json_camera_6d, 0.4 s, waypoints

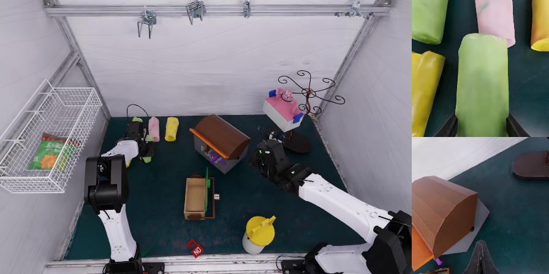R 201 67 835, -8 -24 97, 90 39 17, 0. L -279 66 1030, -4 14 99, 100 -6 5, 44. Camera 875, 0 -65 -76
{"right": {"position": [0.201, 0.067, 0.835], "rotation": [0.423, -0.887, -0.187, 0.903, 0.395, 0.170], "gripper": 0.000}, "left": {"position": [-0.279, 0.066, 1.030], "rotation": [-0.068, -0.988, 0.139, 0.997, -0.062, 0.047], "gripper": 0.044}}

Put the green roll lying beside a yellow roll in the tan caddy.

{"right": {"position": [0.201, 0.067, 0.835], "rotation": [0.423, -0.887, -0.187, 0.903, 0.395, 0.171], "gripper": 0.000}, "left": {"position": [-0.168, 0.095, 0.906], "rotation": [-0.138, -0.972, 0.192, 0.989, -0.145, -0.023], "gripper": 0.026}}
